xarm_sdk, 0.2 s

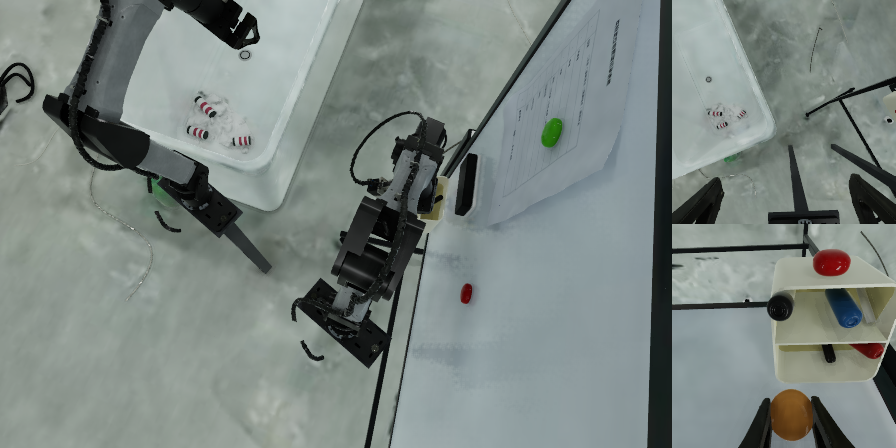R 317 -202 1055, 13 -29 -95, 89 45 -1, 30. L 277 273 1308, 47 0 -88, -2 -100 -1, 93. Camera -48 -246 1976, 21 18 -96, 64 -77 0
right.set_servo_cartesian([317.2, -201.8, 1055.5, -179.1, 18.7, 117.1])
right.set_gripper_position(276)
left.set_servo_cartesian([276.9, 273.2, 1308.3, -179.6, -28.2, -1.1])
left.set_gripper_position(850)

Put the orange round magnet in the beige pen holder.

right.set_servo_cartesian([331.9, -182.8, 1026.9, -179.3, 14.1, 117.2])
right.set_gripper_position(0)
left.set_servo_cartesian([276.8, 273.1, 1308.3, -179.6, -28.2, -1.1])
